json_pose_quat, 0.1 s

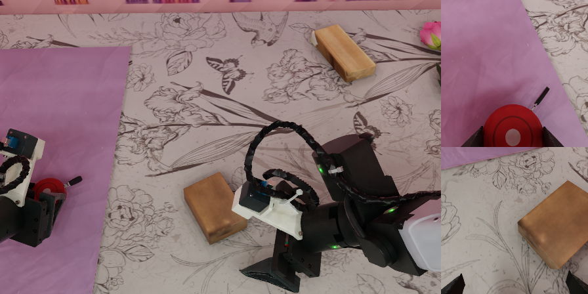R 249 -16 48, 7 78 -62, 98 -17 -10, 90. L 318 294 51, 69 -21 -70, -31 -95 -2, 50. Camera -3 -1 703, 53 5 -85, 2 -100 -4
{"right": {"position": [0.249, -0.016, 0.048], "rotation": [0.312, -0.703, -0.563, -0.301], "gripper": 0.090}, "left": {"position": [0.318, 0.294, 0.051], "rotation": [0.054, 0.909, -0.149, 0.386], "gripper": 0.050}}

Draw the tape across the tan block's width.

{"right": {"position": [0.276, 0.002, 0.082], "rotation": [0.211, -0.796, -0.413, -0.388]}, "left": {"position": [0.319, 0.286, 0.034], "rotation": [0.075, 0.898, -0.179, 0.395], "gripper": 0.009}}
